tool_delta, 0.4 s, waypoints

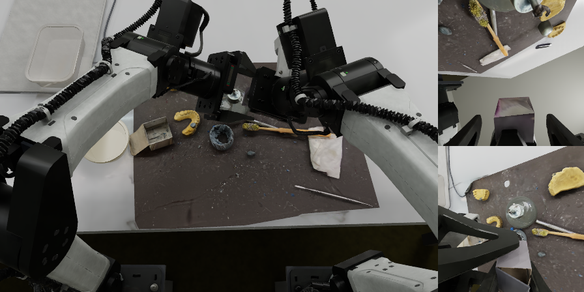R 63 544 308, -39 83 40, 89 45 -7, 29. L 55 542 313, 83 56 1, 25 -37 89, 71. Camera 698, -1 93 38, 100 1 0

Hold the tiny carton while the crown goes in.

R500500500500500500498 L508501505500502499499
